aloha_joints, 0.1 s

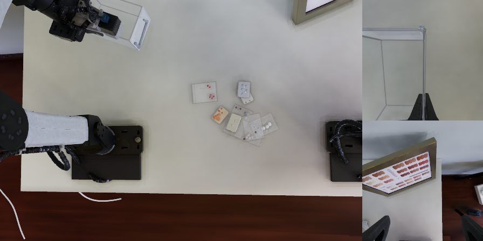R joints -14 77 98 -83 -7 -12, 277 -357 312, 48 0 -88, 0 -100 0, 94. L joints 3 90 67 -75 15 115, 240 280 113, -12 -26 -96, -93 37 2, 3. Camera 5 5 709, 6 16 -99, -1 -99 -16
[0.055, 1.572, 1.175, -1.309, 0.255, 2.013, 0.03, -0.243, 1.345, 1.706, -1.445, -0.117, -0.216, 1.00]

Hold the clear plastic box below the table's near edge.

[0.050, 1.569, 1.167, -1.303, 0.259, 2.005, 0.00, -0.243, 1.345, 1.706, -1.445, -0.117, -0.216, 1.00]
